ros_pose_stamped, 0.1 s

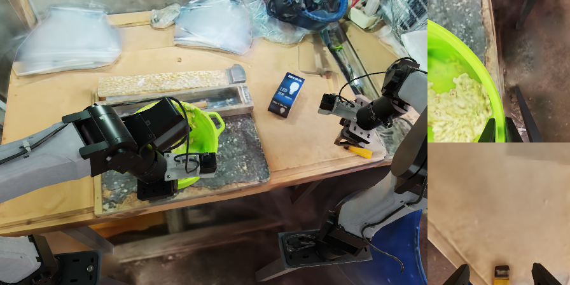R 275 -415 63, 19 19 -96, 87 -48 7, 62. L 132 33 149, 4 -31 -95, -100 0 -4, 11. Camera -95 0 736, 47 -9 -88, -10 -99 5
right_pose: {position: {x: 0.2746, y: -0.4145, z: 0.0634}, orientation: {x: -0.852, y: -0.507, z: -0.131, w: 0.034}}
right_gripper: {position: 0.0619}
left_pose: {position: {x: 0.1321, y: 0.0331, z: 0.1494}, orientation: {x: 0.694, y: -0.702, z: 0.125, w: 0.097}}
left_gripper: {position: 0.0112}

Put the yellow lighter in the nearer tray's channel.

right_pose: {position: {x: 0.2647, y: -0.4619, z: 0.0553}, orientation: {x: -0.852, y: -0.507, z: -0.130, w: 0.015}}
right_gripper: {position: 0.0622}
left_pose: {position: {x: 0.1376, y: 0.0246, z: 0.1317}, orientation: {x: 0.687, y: -0.706, z: 0.150, w: 0.088}}
left_gripper: {position: 0.0000}
